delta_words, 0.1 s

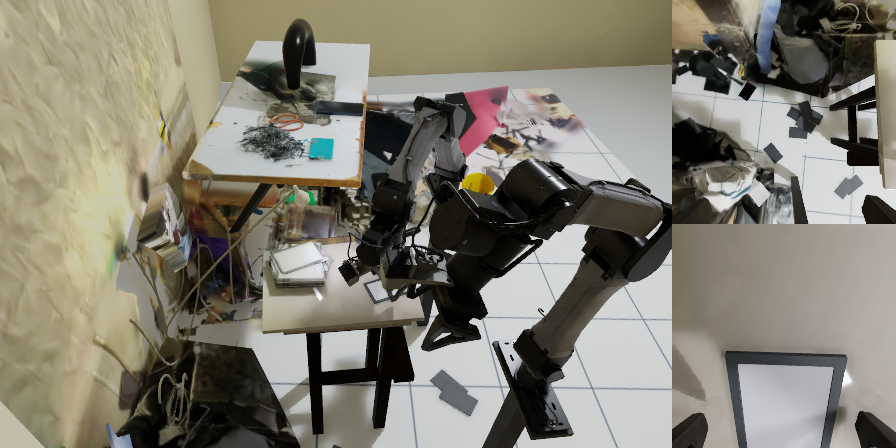R 117 859 756, -1 100 -4, -38 3 93, 92. L 126 560 430, -50 86 -5, -9 1 100, 92. Camera 882, 0 66 75, 100 0 0

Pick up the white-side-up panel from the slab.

R right 4 down 9 near 2 tipaway 2 ccw 1 tipright 1
